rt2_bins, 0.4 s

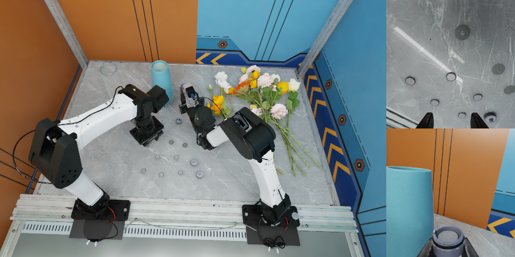R 453 26 153, 90 40 17, 38 -92 12, 25. L 229 140 108, -4 -4 -100, 69 -72 0, 37. Camera -139 -12 837, 51 0 -86, 3 -100 2

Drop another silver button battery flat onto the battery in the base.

0 128 128 128 128 128 128 255 121 122 104 134 127 129 152
